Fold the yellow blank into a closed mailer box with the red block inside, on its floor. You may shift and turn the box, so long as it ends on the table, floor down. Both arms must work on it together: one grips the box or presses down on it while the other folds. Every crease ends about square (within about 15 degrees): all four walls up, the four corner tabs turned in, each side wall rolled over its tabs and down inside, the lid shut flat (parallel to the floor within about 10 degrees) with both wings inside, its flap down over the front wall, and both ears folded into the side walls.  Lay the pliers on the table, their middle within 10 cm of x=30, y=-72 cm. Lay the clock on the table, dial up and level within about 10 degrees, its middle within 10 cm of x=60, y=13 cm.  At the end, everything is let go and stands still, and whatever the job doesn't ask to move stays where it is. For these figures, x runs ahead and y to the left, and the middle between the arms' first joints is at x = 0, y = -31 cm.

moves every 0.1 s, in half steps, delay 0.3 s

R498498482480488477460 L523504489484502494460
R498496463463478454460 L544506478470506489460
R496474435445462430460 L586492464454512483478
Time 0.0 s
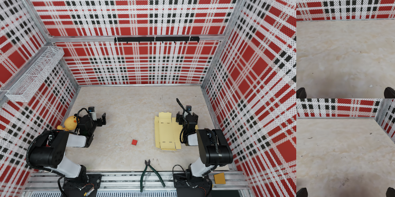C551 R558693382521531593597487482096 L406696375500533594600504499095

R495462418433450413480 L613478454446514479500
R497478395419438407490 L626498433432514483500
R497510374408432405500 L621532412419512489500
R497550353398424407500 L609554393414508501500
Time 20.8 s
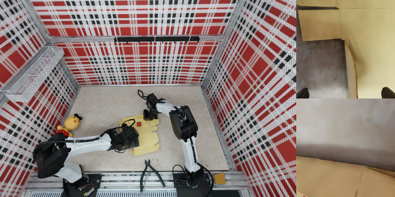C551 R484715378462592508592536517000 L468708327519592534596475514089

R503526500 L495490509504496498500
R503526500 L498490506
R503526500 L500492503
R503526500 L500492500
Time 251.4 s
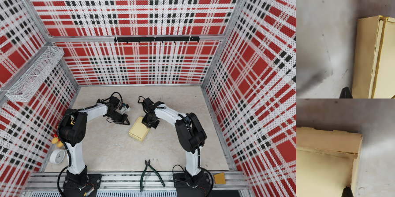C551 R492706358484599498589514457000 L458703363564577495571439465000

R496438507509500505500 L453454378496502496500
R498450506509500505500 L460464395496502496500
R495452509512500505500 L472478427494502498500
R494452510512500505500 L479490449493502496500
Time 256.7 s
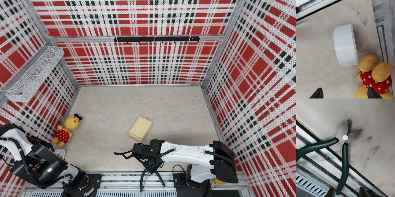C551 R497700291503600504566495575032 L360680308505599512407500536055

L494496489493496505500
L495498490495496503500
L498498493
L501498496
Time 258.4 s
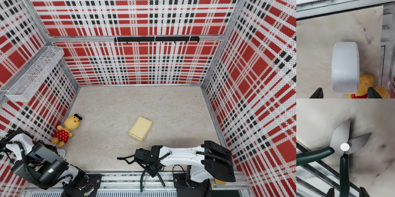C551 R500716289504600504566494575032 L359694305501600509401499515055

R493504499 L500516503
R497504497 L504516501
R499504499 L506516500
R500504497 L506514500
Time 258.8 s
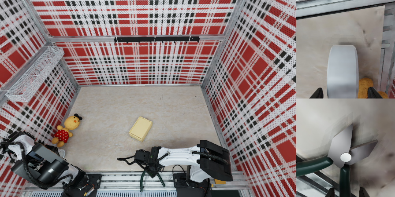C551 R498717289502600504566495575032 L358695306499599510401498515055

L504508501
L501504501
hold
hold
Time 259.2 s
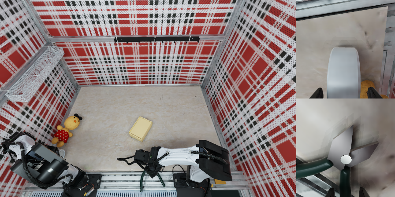C551 R498717289503600504566495575032 L359697306500600509401499515055

hold
hold
R500500500500500500468 L501500501500500500460
R500500500500500500468 L501500501500500500460
R500500500500500500488 L501500501500500500462
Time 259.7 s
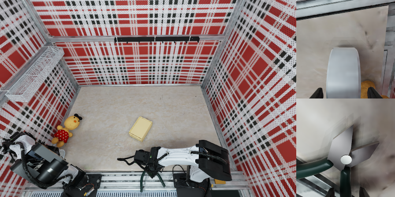C551 R498717289503600504566495575022 L359697306500600510401499515046

R500500500500500500490 L500500500500500500467
R500500500500500500490 L500500500500500500467
R500500500500500500490 L500500500500500500467
hold
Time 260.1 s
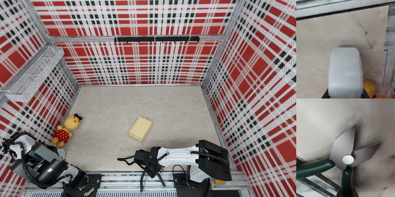C551 R498717289503600504566495575011 L359697306500600509401499515033

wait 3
R513462498500498497490 L509466492500500497490
R522426496500498492490 L519432485498502496490
R526374504500494494490 L521382492499514501490
R519336517501492501490 L516344503502526513490
R539360564502494504490 L535366539506560529490
R566402604501498501490 L561408567504590538490
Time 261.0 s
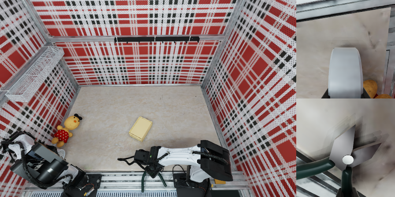C551 R499707289504600503566495575011 L359688306500600509402499517033

R600452629500502494490 L583454587501612541490
R607472630498498493490 L572470596501616544490
R608476628503496497490 L553476603503618548490
R607478630504494501490 L538476611503618554490
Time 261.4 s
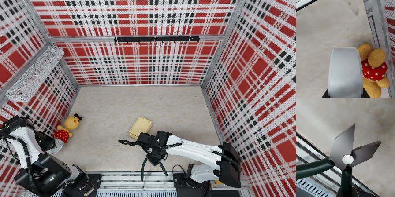C551 R505693305501600504571496570011 L369674317490598515418483554033

R615488624506494500490 L518474621506618559490
R619494619506494500490 L506472629509618562490
R627502613507496501490 L487470635509618565490
R632506610507496501490 L476466639512618567490
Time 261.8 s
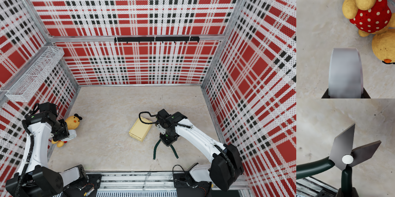C551 R524692327503600503578496562011 L382673331482596523472473592033

R639512600508498500490 L467464645513618573490
R643516592508498500490 L466460649514620577490
R643520579508500500490 L469460652515620583490
R644522572508502500490 L471462653516620587490
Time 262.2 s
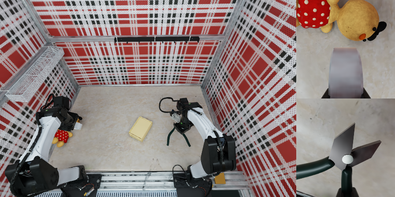C551 R547695344504600502583496555011 L382675347476591534534475591033

R618528557508502500490 L476466653515618591490
R592534544507502498490 L480470651517616595490
R556538531507498498490 L488470652519612599490
R536540526507498498490 L493468652522610602490
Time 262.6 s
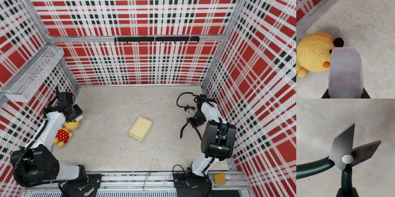C551 R571702355503600502588496548011 L379677365473582550584494555033

R521544521507498498490 L499468652523608606490
R513554512 L503466650526606609490
R508556497500498500490 L507466645529602612490
R505552491499498501490 L513466642532600614490
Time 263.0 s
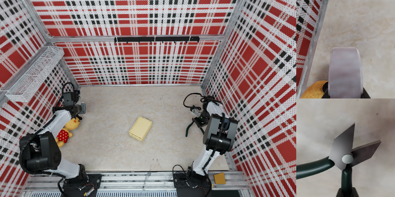C551 R577709359504600504588494547011 L378683382473572564594533503033

R505530494 L515466637535594614490
R506512500 L518466631536592613490
R506502502 L516470611538576596490
R506502500 L513470594539564580490
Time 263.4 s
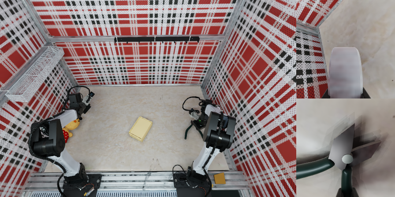C551 R577718357504600502588496548011 L378691398477560577560571463033

R506500500 L507462579542546558490
R506502500 L504458568546534544490
R506502500 L497464554547520528490
R506500500 L494474540545512519490
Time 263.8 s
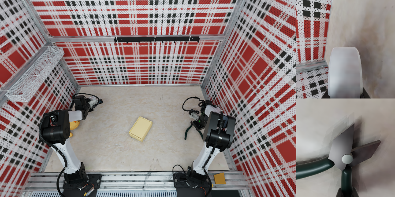C551 R577718357504600503588495548011 L381702408486551585516586451033

L492490525536508511490
L494510513524506506490
L494504510519504503490
L493500505511504502490
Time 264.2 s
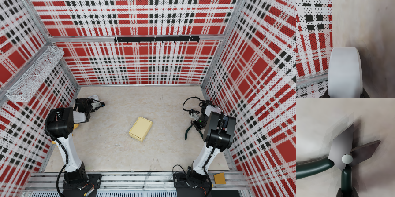C551 R578718357504600503588495548011 L381706413488540591504592461033

L493498502507504501490
L493498502506504500490
L493498502506502500490
L493496502506502500490
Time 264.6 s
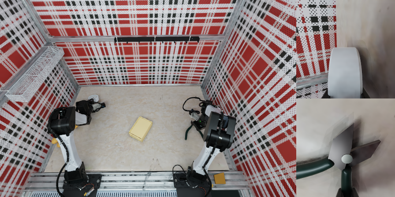C551 R578718357503600503587495548011 L381707413488535593503594466033

L495496503
L496496502
L496496502
L496496502
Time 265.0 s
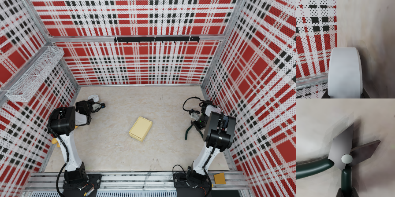C551 R578718357503600503587496548011 L381707413489533594503594467033

L499496501
L499496501
L499496501
L499496501
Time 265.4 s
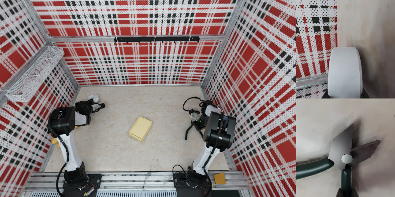C551 R578718357503600503588496548012 L380707413490533594503594467035

L499496501
L499496501
L499496501
L499496501
L499496501
L499496501
L499496501
L500496503
L500496503
hold
L500496503
R499500499500500500522 L499488504499502501531
R499500499500500500522 L500480506496500502531
R499500499499500499518 L499488501482500500527
L500494497470500497500
R497458495497500500500 L502496491459502495500
R492418488496500502500 L503498484452502494500
R494378489 L503498479449500494500
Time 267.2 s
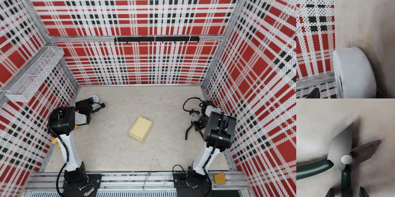C551 R578718357504600503588495548032 L380708414489538592503592462063

R495352493 L504498474447500496500
R496380496500500500500 L507490468454502497500
R494422492 L509484463460502497500
R491466484492500503500 L512456447473502497500
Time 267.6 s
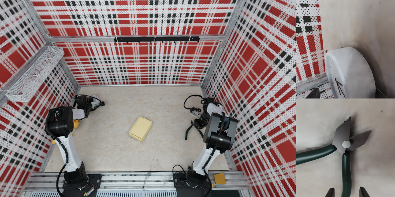C551 R579705358504600504588494548032 L380708414490557581506582443063

R491484484492500503500 L513430440486502498500
R492492488 L511402446
R494492495 L510392453500502500500
R496492496 L506428466
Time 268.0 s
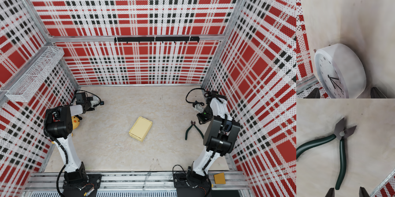C551 R579697358504600504588495548032 L380706410491569572507573432063

R496492499 L505468473493502499500
R497492500 L503494479490502499500
R499492501 L505496483493502499500
R500496500 L503490487
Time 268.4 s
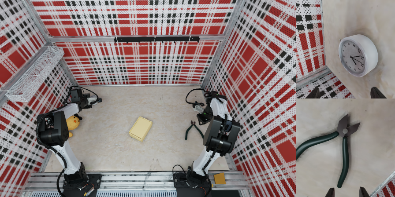C551 R578696357503600502588496548032 L381693406491567574507575434063

L504488490
L504488490
L502486491
L502484494
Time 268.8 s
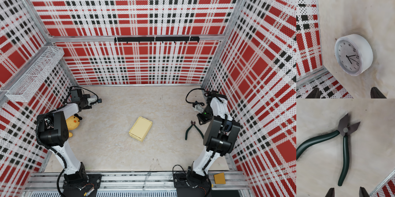C551 R578696357503600502588496548032 L381694405491569572507573432063

L500484497
L501488499
hold
hold
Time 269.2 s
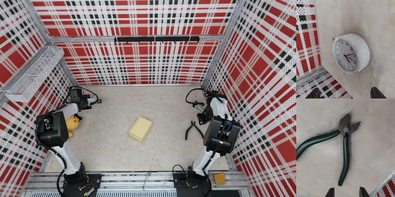C551 R578696357503600502588496548032 L381693404491569572507572431063

hold
hold
hold
hold
hold
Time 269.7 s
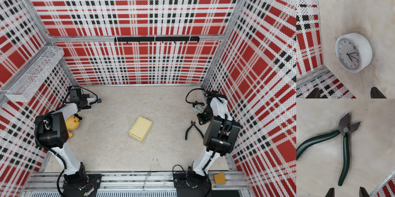C551 R578696357503600502588496548032 L381692404491569572506572431063

hold
hold
hold
hold
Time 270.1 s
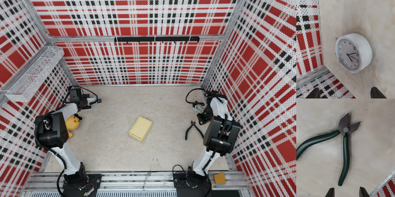C551 R578696357503600502588496548032 L381692404492569572506572431063

hold
hold
hold
hold
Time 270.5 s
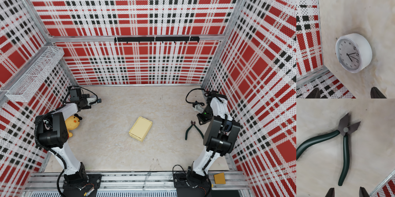C551 R578696357503600502588496548032 L381692404492569572506572431063

hold
hold
hold
hold
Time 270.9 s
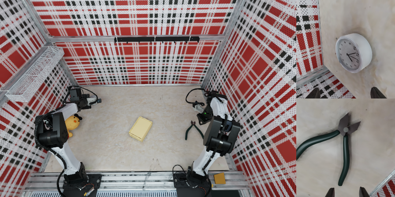C551 R578696357503600502588496548032 L381692404492569572506572431063

done
